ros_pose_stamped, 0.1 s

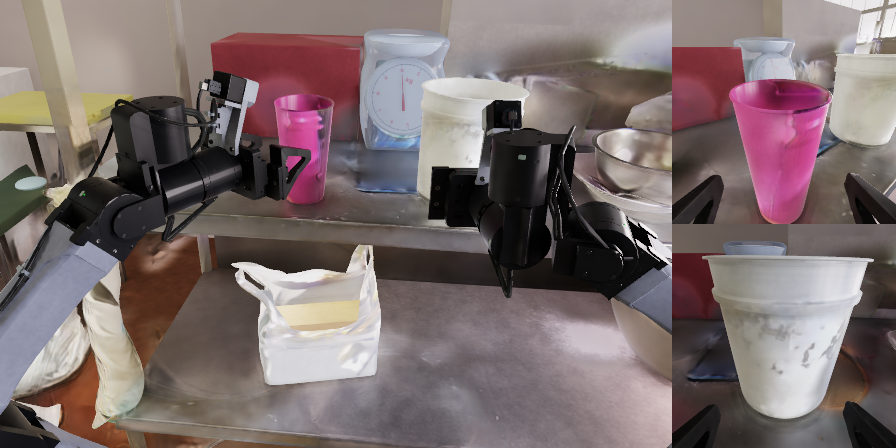R 220 -121 529, 100 5 -4, 5 -100 1, 92. L 240 147 549, 83 -56 3, -56 -83 0, 92. Camera -393 10 767, 88 8 -46, 9 -100 2
right_pose: {position: {x: 0.2202, y: -0.1213, z: 0.5293}, orientation: {x: -0.721, y: -0.023, z: -0.692, w: 0.014}}
right_gripper: {position: 0.0920}
left_pose: {position: {x: 0.2398, y: 0.1472, z: 0.5492}, orientation: {x: 0.666, y: -0.206, z: 0.685, w: 0.210}}
left_gripper: {position: 0.0920}

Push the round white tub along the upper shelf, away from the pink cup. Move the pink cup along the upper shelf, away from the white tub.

right_pose: {position: {x: 0.2442, y: -0.1203, z: 0.5329}, orientation: {x: -0.728, y: -0.006, z: -0.686, w: 0.001}}
left_pose: {position: {x: 0.2617, y: 0.1346, z: 0.5543}, orientation: {x: 0.681, y: -0.214, z: 0.669, w: 0.207}}
